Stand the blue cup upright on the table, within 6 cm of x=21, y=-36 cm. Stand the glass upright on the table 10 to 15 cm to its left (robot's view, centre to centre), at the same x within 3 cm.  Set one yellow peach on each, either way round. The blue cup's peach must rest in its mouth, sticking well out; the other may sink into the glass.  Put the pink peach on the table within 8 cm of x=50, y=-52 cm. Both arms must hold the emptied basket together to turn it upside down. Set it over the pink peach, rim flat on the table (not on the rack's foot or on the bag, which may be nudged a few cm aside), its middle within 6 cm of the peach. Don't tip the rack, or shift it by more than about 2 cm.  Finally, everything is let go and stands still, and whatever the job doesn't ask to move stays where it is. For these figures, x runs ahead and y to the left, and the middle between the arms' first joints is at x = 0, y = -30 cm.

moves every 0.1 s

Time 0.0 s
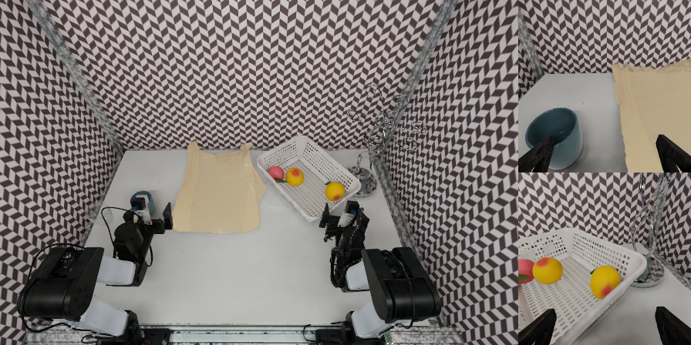C551 R565695371515513598599502484095 L410693377502514599600500498095

R500494500 L499495500
R500488500 L497490500499499500500
R500481500497501504500 L488485498495497500500
R500477501494501507500 L480482498491494499500
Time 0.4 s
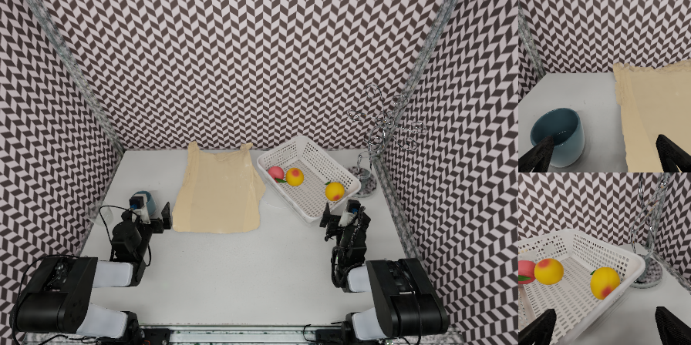C551 R565693370515514598599502484095 L410692376501516599600500498095

R499484503488502512494 L468491497485490499500
R499499502482503515494 L462507495477489498500
R498515500476504518492 L459522491471488496500
R499521497474504519495 L458527489469488495500
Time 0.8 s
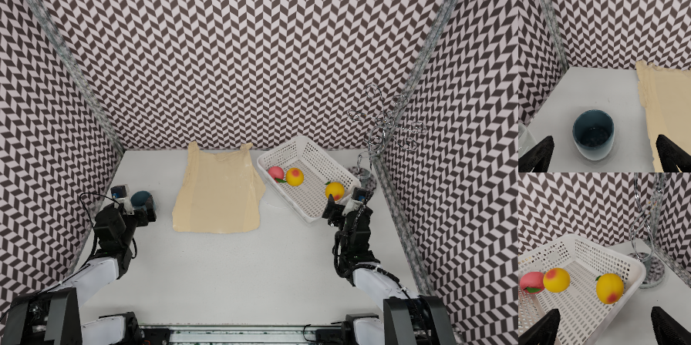C551 R564684372516522596597512481087 L397685376489526596599501511095

R499518496475505519493 L461524487471489493500
R498512495477507519495 L462520487472489493500
R497509495478508519493 L463517486473489492500
R498507494478510519495 L464517487474489491500
